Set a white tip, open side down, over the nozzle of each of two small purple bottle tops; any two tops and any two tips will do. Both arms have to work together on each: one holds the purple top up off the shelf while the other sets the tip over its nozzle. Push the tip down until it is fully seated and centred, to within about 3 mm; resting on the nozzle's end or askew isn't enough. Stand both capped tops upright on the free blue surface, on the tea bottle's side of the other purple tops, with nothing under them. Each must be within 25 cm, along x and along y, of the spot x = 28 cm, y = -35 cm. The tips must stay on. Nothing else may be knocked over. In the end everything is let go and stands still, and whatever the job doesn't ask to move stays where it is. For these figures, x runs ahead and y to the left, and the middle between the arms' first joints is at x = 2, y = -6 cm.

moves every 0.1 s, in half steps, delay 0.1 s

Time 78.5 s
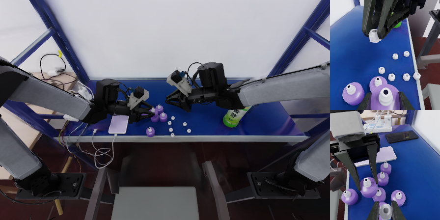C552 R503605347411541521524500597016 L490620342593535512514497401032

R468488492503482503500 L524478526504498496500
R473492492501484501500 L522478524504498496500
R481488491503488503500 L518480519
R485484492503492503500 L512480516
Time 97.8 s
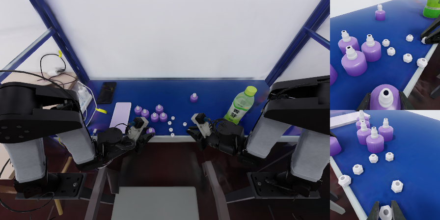C552 R527636329431542559565500576016 L486636328571535561565499424032

R497398506504500504500 L487426501
R472370526508490512500 L488402505505508493500
R450358543511480515500 L490396509506518492500
R430372557511470515500 L502424526505530493500
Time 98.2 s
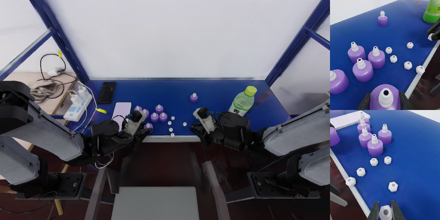C552 R527624331431546557564501577016 L483624330571536560565499424032

R423390549512462513500 L520450533505538493500
R425412539511460509500 L535470535504542496500
R425426537508458506500 L544478533506546495500
R425438539508458503500 L542490534506548497500
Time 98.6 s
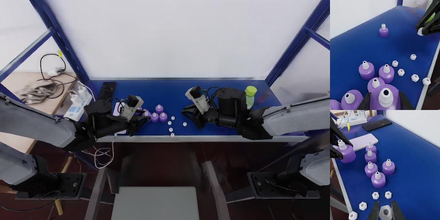C552 R517611340422542546552502586016 L484618339579534551555499416032

R429438538510458505500 L541496533504548499500
R432446533510460505500 L537494526504546499500
R438458524508462506500 L535490520504542496500
R447468519508466506500 L529490514506538495500
